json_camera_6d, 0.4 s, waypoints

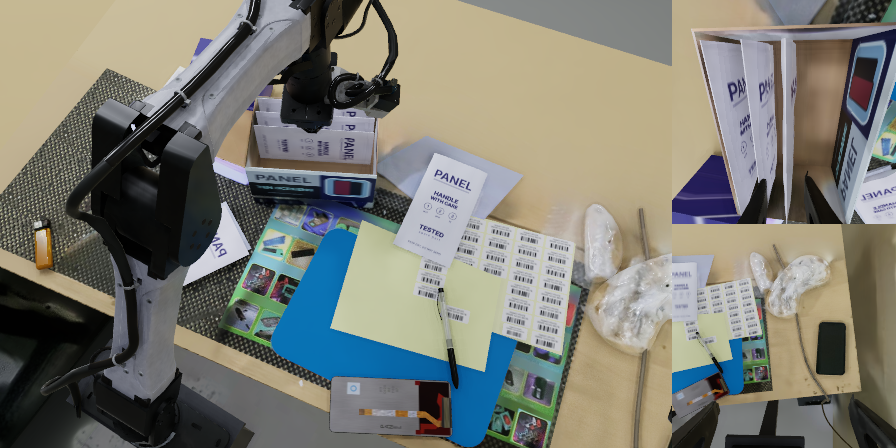R 332 147 452, 23 -3 97, 87 44 -19, 92. L -33 -148 784, 1 31 95, -7 95 -31, 23. Camera 780, 0 -40 -92
{"right": {"position": [0.332, 0.147, 0.452], "rotation": [0.427, -0.895, -0.129, 0.875, 0.445, -0.193], "gripper": 0.092}, "left": {"position": [-0.033, -0.148, 0.784], "rotation": [0.997, 0.066, -0.034, -0.074, 0.947, -0.312], "gripper": 0.023}}

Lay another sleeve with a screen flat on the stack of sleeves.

{"right": {"position": [0.332, 0.147, 0.452], "rotation": [0.427, -0.895, -0.129, 0.874, 0.445, -0.193], "gripper": 0.092}, "left": {"position": [-0.032, -0.133, 0.816], "rotation": [0.996, 0.079, -0.030, -0.084, 0.917, -0.389], "gripper": 0.022}}
